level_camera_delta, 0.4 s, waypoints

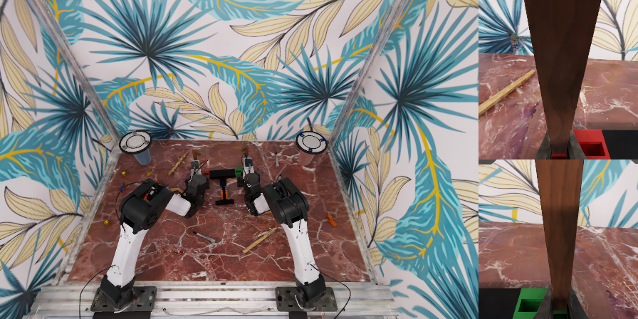R 48 863 640, -12 21 97, 99 -1 13, 14. L -176 863 615, -12 27 96, 99 1 12, 14. Camera 911, 2 78 63, 100 -2 0

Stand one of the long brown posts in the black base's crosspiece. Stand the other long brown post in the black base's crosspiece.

R493499498500497502486 L507499500500505498486
